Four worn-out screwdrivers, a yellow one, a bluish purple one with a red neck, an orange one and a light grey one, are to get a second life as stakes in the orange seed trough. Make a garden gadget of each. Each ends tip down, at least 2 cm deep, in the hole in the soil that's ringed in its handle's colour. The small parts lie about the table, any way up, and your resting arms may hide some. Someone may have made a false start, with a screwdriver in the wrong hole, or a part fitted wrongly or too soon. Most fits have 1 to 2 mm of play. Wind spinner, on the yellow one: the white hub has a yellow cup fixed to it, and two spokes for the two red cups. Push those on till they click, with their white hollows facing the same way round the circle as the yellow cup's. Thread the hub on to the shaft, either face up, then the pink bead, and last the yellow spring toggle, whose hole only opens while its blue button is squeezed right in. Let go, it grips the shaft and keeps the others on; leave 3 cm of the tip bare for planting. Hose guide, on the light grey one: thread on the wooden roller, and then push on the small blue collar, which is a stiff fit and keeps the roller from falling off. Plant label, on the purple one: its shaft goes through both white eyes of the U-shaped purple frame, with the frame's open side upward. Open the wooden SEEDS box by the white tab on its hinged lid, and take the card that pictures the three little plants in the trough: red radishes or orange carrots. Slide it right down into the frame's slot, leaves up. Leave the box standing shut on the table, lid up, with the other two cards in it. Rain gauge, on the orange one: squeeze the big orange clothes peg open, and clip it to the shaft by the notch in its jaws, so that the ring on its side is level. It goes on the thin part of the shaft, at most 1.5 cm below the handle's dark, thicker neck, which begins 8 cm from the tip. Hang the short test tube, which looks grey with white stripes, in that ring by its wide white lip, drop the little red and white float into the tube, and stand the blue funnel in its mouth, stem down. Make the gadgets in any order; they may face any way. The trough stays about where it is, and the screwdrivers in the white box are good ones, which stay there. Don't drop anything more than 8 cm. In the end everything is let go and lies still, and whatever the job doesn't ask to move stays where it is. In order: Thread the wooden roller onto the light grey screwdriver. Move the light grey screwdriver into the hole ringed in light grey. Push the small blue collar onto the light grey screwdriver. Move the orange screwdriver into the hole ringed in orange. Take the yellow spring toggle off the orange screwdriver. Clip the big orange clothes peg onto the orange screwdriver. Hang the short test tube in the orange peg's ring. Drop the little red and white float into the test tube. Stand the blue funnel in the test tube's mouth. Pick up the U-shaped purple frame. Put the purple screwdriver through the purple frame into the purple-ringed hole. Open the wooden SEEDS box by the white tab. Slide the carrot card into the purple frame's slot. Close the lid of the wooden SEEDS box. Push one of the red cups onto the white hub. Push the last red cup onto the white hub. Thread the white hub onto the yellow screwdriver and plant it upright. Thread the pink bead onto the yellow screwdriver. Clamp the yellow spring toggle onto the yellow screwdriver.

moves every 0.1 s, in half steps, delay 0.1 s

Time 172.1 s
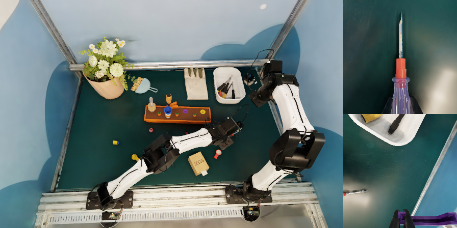C561 R605689374516593534584469545007 L577734344548583527548500412018

L500434500
L499438499
L496452496
L497458497
L499462499
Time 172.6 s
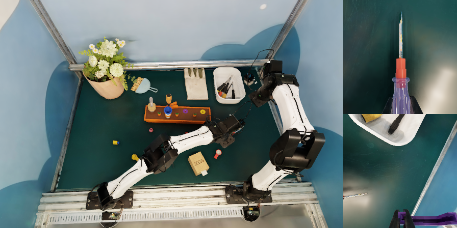C561 R605689374516593534584469545007 L577729344547584526548500412018

L500460500
L503458500503500494490
L503458500503500494490
L504460501503500494490
L504464501503500494490
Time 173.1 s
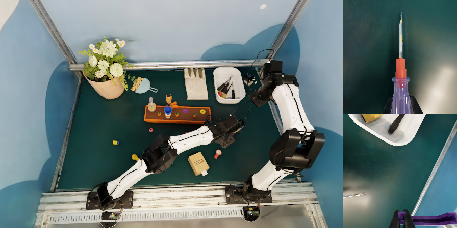C561 R605689374516593534584469545007 L576728343547584526548500412018

L504478501
L501492501
L500504500
L500508500
L500508500
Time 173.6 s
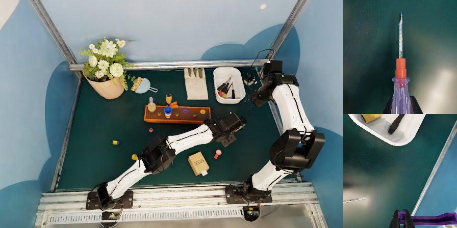C561 R605689374516593534584469545007 L577723344549583527548500412018

L500508500
L500508500
L500508500
L500508500
L500506500
L500506500
L481494491480472492490
L462482482460446485490
R470492489502458513494 L422458470440422483490
R441482479505416524494 L396426463432408479490
R399492451511386532494 L379404458427400479490
R365500426516372536494 L375400454424398480490
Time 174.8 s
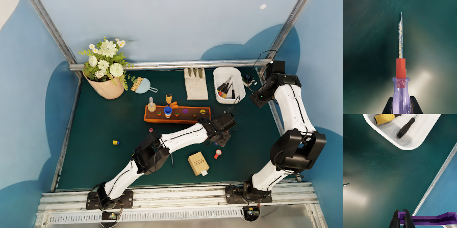C561 R603689373504593536576474560007 L565719340545587521575476438018

R336516413520372537494 L373414450421398483490
R328522422525374538494 L367436441417398487490
R324532429527382541494 L362450437413400491490
R324534432529388542494 L361450436413402491490
R328534433530396544494 L365448440419408494490
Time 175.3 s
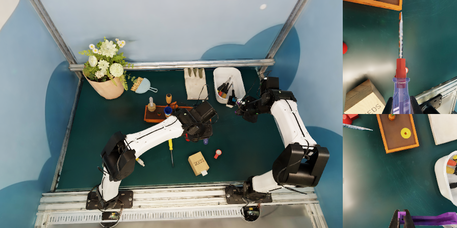C561 R574698356456586526517479596007 L538696333548587511586451516018

R330532435533402547494 L368450440423414495490
R334532436532408548494 L385460445435428497490
R338534437531414549494 L397474447441440500490
R340542441526422548494 L421492456453458504490
R343554441521426549494 L440506462463470505490
